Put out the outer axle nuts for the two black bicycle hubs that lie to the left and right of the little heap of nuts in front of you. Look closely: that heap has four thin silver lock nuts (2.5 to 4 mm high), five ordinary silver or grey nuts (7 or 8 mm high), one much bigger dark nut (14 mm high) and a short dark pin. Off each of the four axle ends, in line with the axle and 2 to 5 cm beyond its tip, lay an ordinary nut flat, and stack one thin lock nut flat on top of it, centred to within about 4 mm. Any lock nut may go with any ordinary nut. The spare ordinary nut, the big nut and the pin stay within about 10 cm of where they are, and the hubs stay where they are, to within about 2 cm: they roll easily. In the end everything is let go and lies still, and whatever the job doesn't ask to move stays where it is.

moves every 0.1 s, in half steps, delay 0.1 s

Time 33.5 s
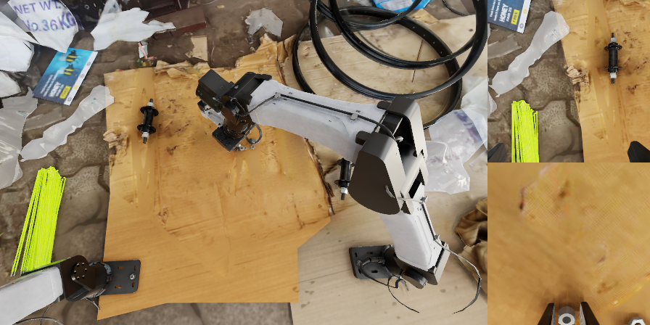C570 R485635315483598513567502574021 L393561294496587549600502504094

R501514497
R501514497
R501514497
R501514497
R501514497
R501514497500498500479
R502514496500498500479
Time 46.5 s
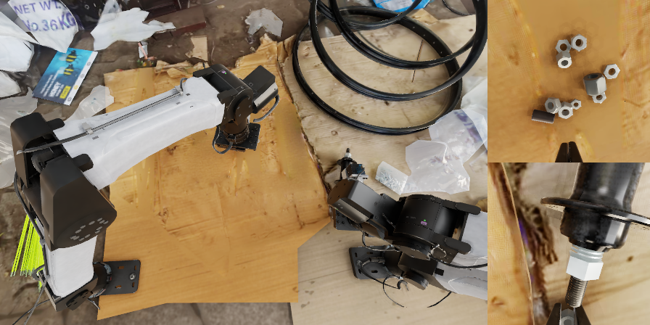C570 R559636264503597525600498494012 L494626306508599506597493478002

R500506496 L497502495
R500506496
R500506496
R500506496
R500506496
R500502496 L496502498
R500498496 L493504497
R500498496497500502514 L494508499
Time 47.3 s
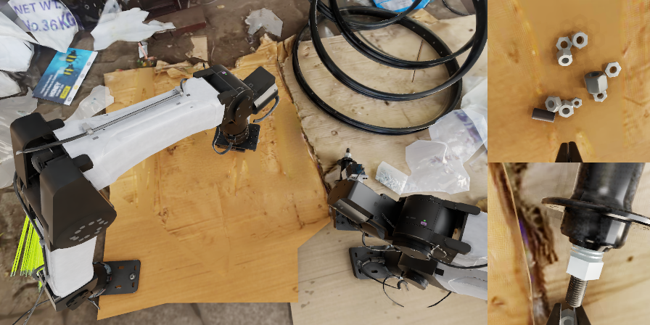C570 R559636264503597525600498494012 L494627305507600506597494478002

R500498496497500502505 L498510501
R498498497497500502520 L502512503
R498498497497500502513 L503516505
R498498497497500502509 L503518505
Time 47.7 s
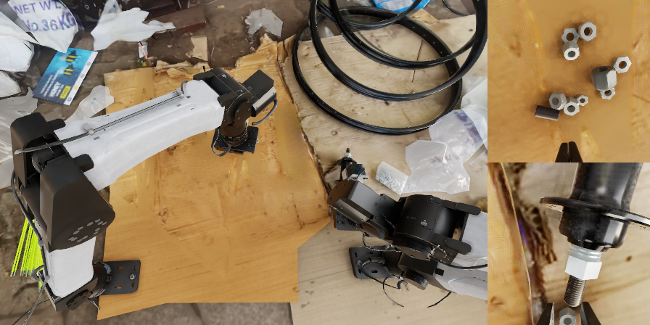C570 R560636264504597525600498494032 L493629304506600504597495478002

R498498497 L506518506
R498498497 L507518507
R498500497 L507520507
R498500497 L507520507
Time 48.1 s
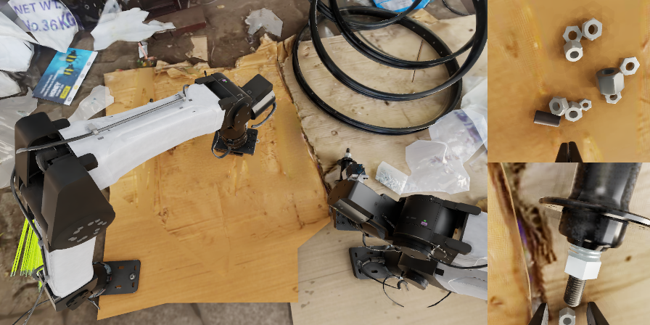C570 R560636264504597525600498494032 L493630304506600505597495478002

R498500497 L506522506
R498498497 L505520504
R498498497 L505520504
R497500495 L505518504
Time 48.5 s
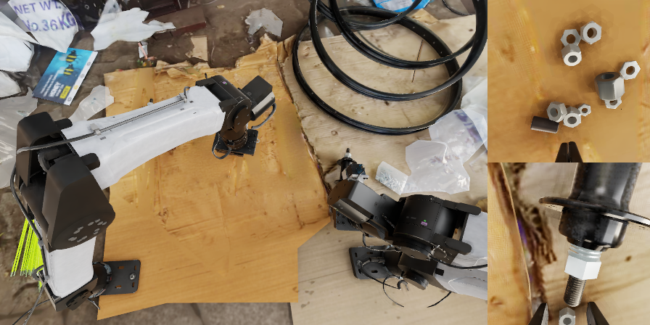C570 R560636264504597525600498494032 L493631304507600505597494478002

R497500495 L504516502
R497498495 L502516503
R498498497 L502514503
R498500497 L502514503
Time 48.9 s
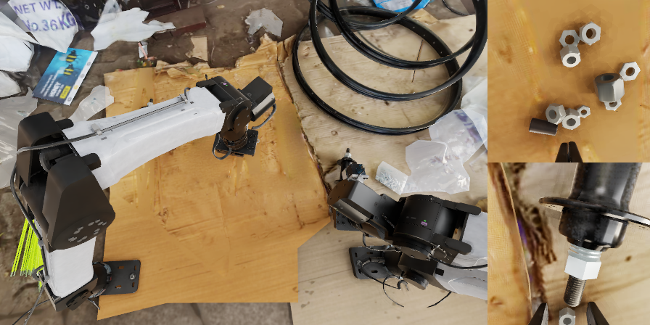C570 R560636264504597525600498494032 L493632304507600506597494478002

R498500497 L502514503
R497498495 L502514503
R497498495 L502514503
R498500497 L502514503
R498500497 L502514503
R498500497 L501514502
R497498495 L500514500
R497498495 L500514500
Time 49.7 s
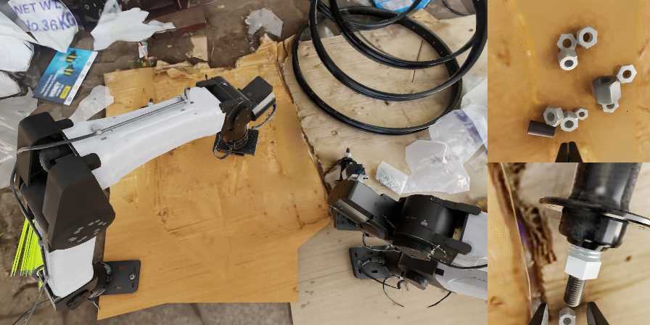C570 R560636264504597525600498494032 L494632305508599506597494478002

R497498495 L497514499
R498498497 L497514499
R498500497 L497514499
R498500497 L497514499
R498498497 L497514499
R498498497 L497514499
R498498497 L497514499
R498498497 L497514499
R498498497 L499514498
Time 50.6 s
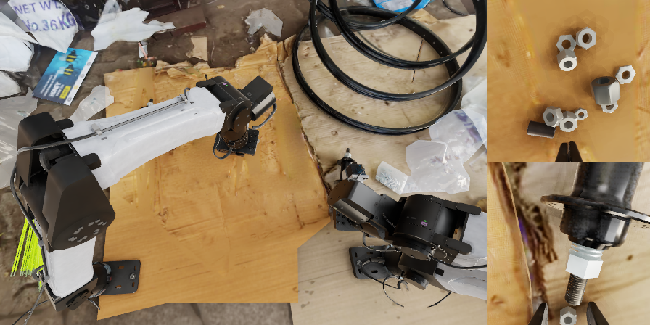C570 R559636264503597525600498494032 L494632305508599506597493478002

L497512499
L497510499
L500506500
L500506500
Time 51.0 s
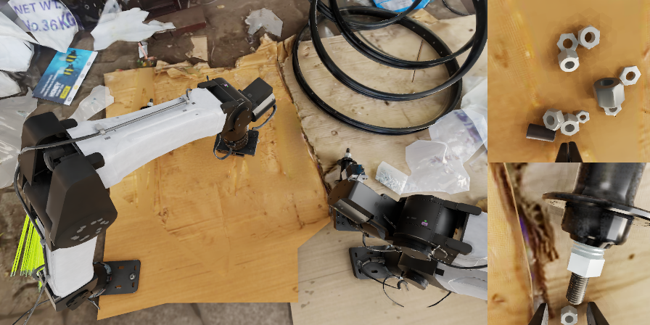C570 R559636264503597524600499494032 L494633305508600506597494478002

L500506500
L500508500
L500508500
L500508500
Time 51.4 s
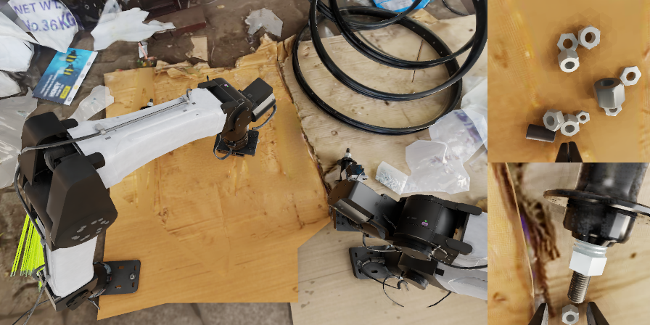C570 R559636263502597524600499494032 L494633305507600506597494478002

L500504500
L497504499
L497504499
L499504498
L499504498
L497504499
hold
hold
hold
L497504499
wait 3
L500502504
L502502511
L504500517
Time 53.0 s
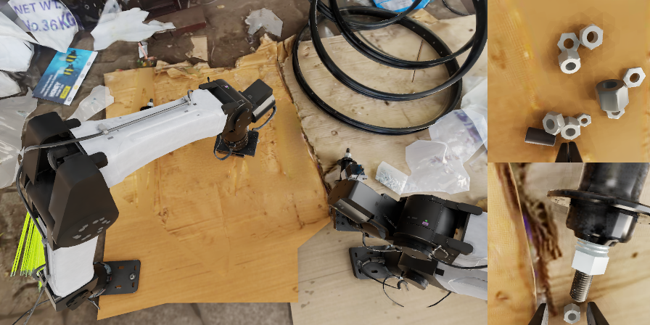C570 R559635264502597524600500494032 L494635304507600505597495478002

L507492522
L510492522
L505492523
L503492524
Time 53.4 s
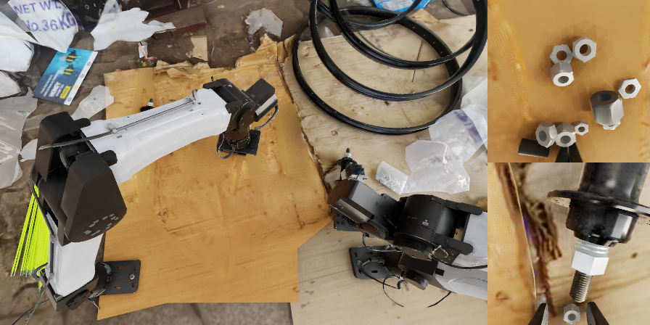C570 R559635264502597524600499494032 L495635306507600506597494478002

L500492526
L500492526
L498492527
L497492521
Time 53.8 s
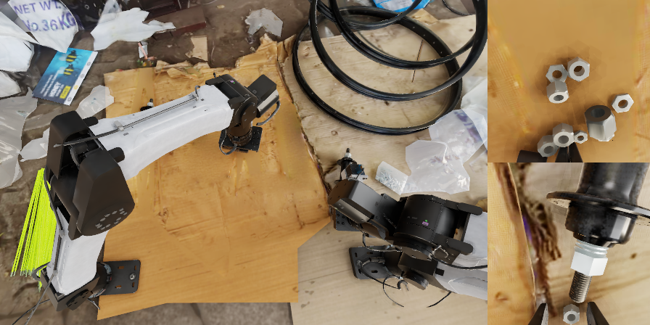C570 R559635264502597524600499494032 L496635309507600506597494478002

L495492515
L496458512503502498500
L500422514506502494500
L503396519508506495520
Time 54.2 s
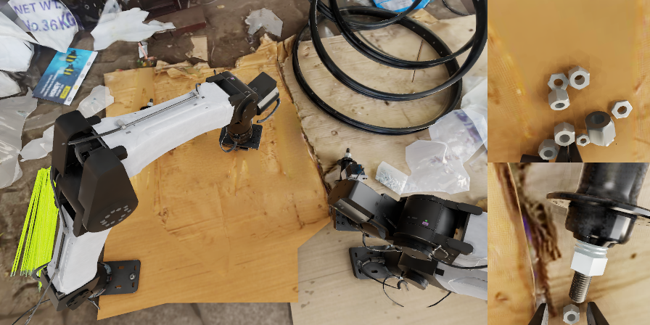C570 R559635264502597524600499494032 L496633310507600506597494477002

L505382523510508494520
L500400522512520500511
L492432517512532504500
L485468514513540509500
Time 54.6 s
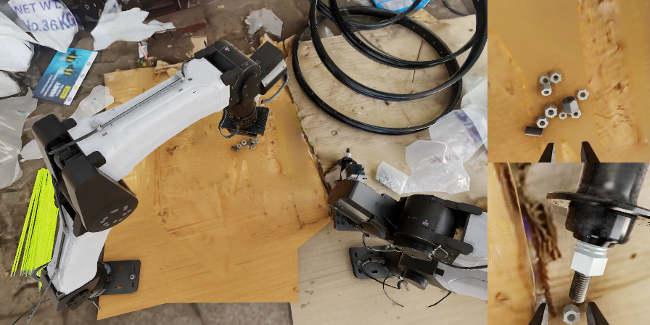C570 R559635264502597524600499494032 L500616314514598513595491470022

L488488515514544510500
L495492525517546508500
L503492534519548507500
L507504541519550507500
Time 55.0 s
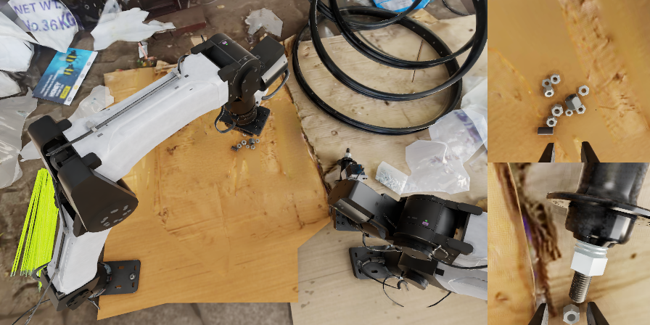C570 R559635264502597524600499494032 L499616314512598514587497450022

L509516544518550505500
L511522543518550503500
L511518543517548501500
L507510533516536499500
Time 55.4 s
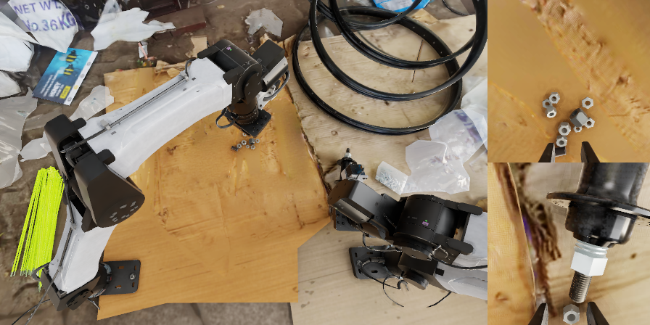C570 R559635264502597524600499494032 L501621318513598516572502431022

L508510531514532496500
L506510527511528495500
L507502526513526494500
L511492528515524490500
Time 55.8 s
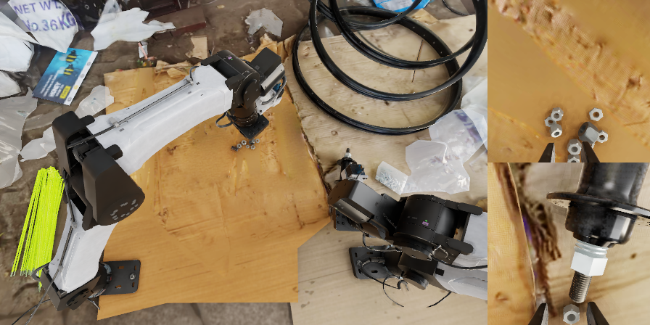C570 R559635264502597524600499494032 L501626320514598518562506422022

L510490522512518490500
L510482520512518490500
L512472523513518487500
L512468523513516487500
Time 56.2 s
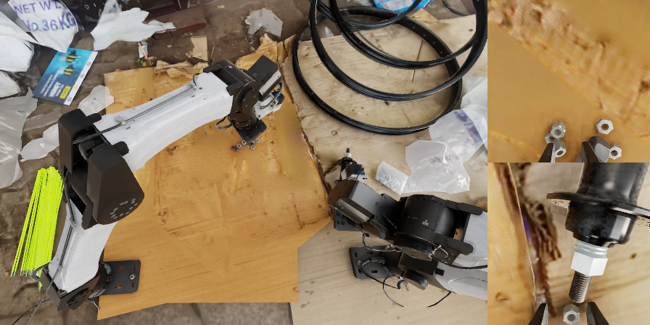C570 R559635264502597524600499494032 L501631321514597518555507417022

L510462520512510485500
L510454520510506486500
L509450518510504486500
L511448517509504487500
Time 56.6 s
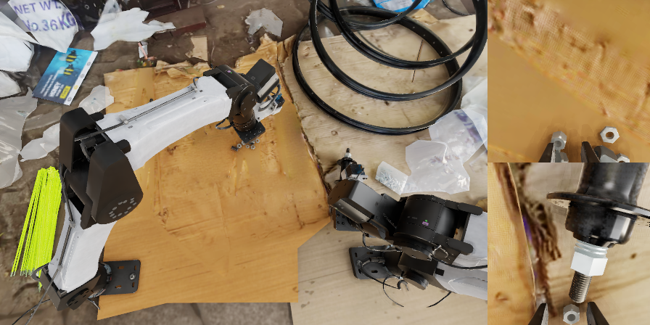C570 R559635264502597524600499494032 L501633321516597518552508415022

L510448515509502487500
L508448516509502487500
L508448516509502487500
L508448516509502487500
L507448515509502487500
L507450515509500487500
L507450515508500490500
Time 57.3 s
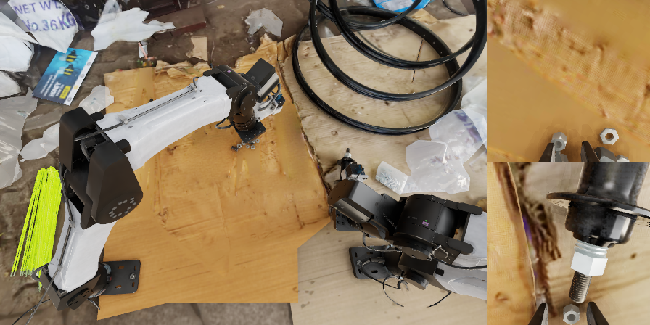C570 R559635264502597524600499494032 L501633321516597518551508415022

L507448515508500490500
L507448515508500490500
L507448515508500490500
L507448515508500490500
L507448515508500490500
L507450515508500490500
L506456513508502490500
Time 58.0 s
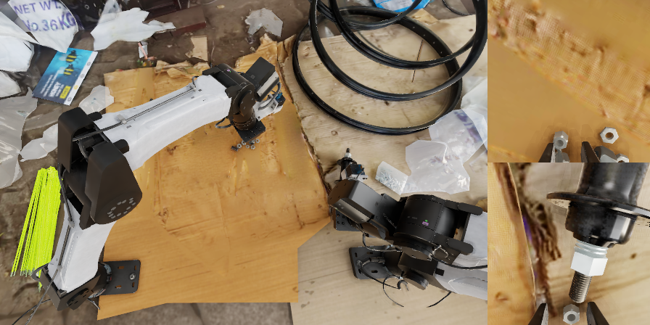C570 R559635264502597524600499494032 L502630322518596520552508415022

L504470507505502492500
L504488502
hold
hold
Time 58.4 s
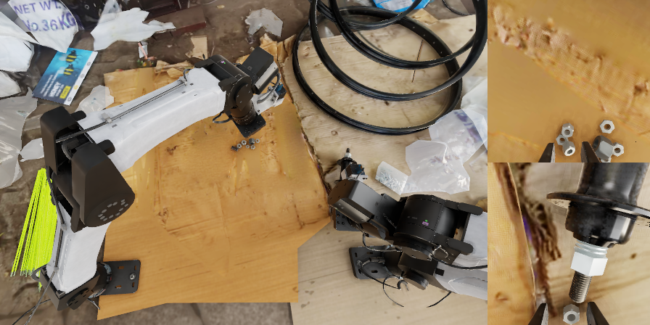C570 R559635264502597524600499494032 L502626323520596522552508415022

hold
hold
hold
hold
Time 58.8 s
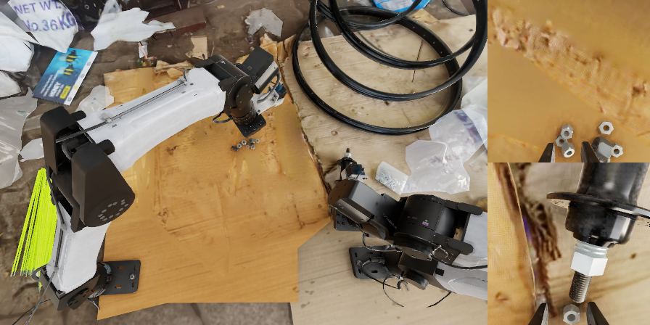C570 R559635264502597524600499494032 L502626323521595522551508415022

hold
hold
hold
hold
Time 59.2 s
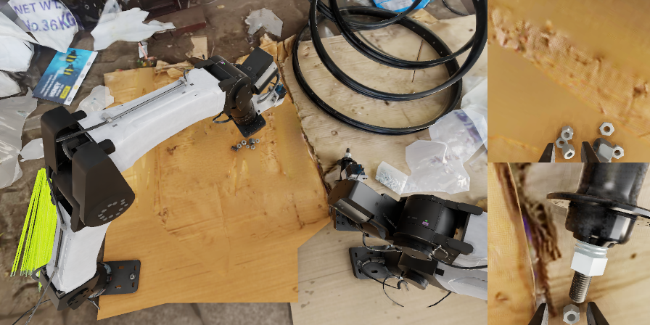C570 R559635264502597524600499494032 L502627323521595521551508415022

hold
L502500503
L503502505500498500500
L503504505
L502508506
L502512506
L502518506
L502522506
L499528503
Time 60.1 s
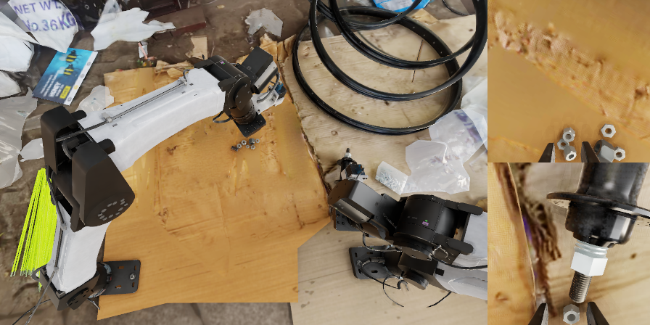C570 R559635264502597524600499494032 L502627324522595522552508415022

L499532503
L498534501
L499532503
L498532501
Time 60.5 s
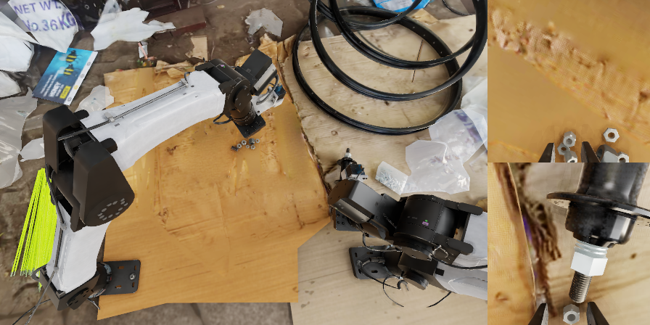C570 R559635264502597524600499494032 L502629324522595523552508415022

L498532501
L498532501
L500526500
L500524500
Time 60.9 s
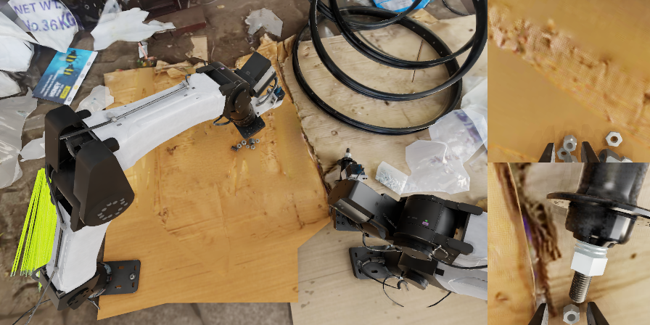C570 R559635264502597524600499494032 L502630324522595523552508415022

L499526498
L499526498
L499526498
L499526498
L499524498
L499524498
L499526498
L499524498
L499524498
L499526498
L499524498
L499524498
L499526498
L499524498
L499526498
L499526498
L499526498
L499526498
L499526498
L499524498
L499524498
L499522498
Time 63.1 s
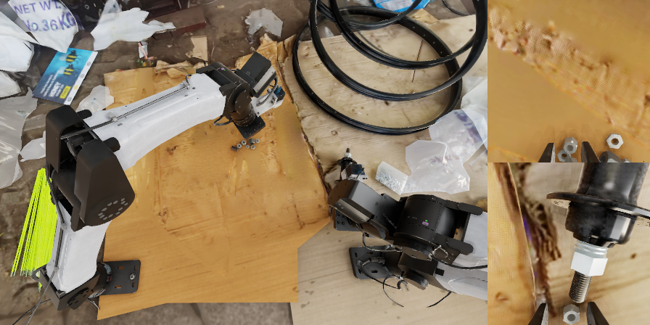C570 R559635264502597524600499494032 L502631324522595523552508415022

L499516498
L499514498
L499520498
L499524498
L498528497
L495532496
